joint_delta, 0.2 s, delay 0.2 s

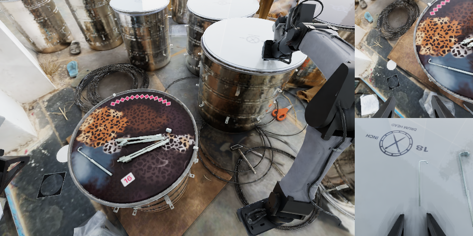R joints -26 119 112 -38 -2 -3, 516 -471 505, 64 -26 -72, -38 -92 0, 30. L joints 45 81 97 -81 35 72, 272 368 616, 64 -16 -75, -49 -84 -24, 51. Camera 56 61 922, 54 -14 -83, -30 -95 -3

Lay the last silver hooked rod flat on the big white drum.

R508362423542496497499 L500500500500500500499
